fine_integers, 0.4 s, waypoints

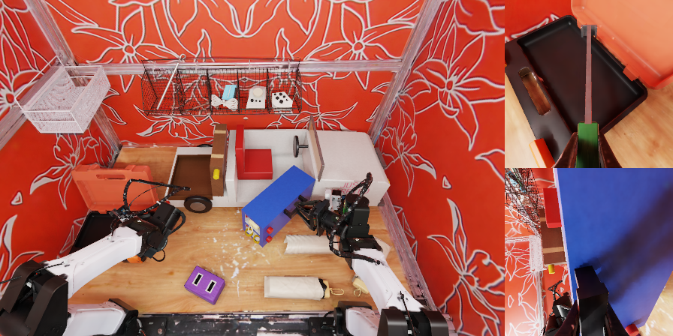R 303 -190 179, 62 73 -29, -20 -20 -96, 21. L 258 319 93, 43 59 -68, 80 -61 -2, 18. Camera -127 -54 874, 65 1 -76, 0 -100 -1
30252,-18956,17947,-17655,6716,-4711,2146,25799,31922,9301,-23187,-11386,-9999,1791

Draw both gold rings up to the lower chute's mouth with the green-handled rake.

30252,-18956,17947,-17652,6717,-4714,0,28027,37420,8480,-21167,-12731,-9515,0
